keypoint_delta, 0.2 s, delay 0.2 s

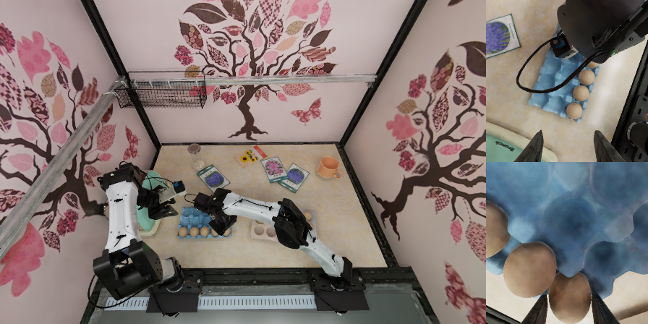R -85 835 323, 1 100 0, 69 0 72, 42. L -267 669 338, 44 88 17, 37 -1 -93, 50. Camera 888, -1 77 64, 100 1 0

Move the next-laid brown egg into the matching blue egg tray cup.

R509470497483499500492502510 L500500500499500504502500496
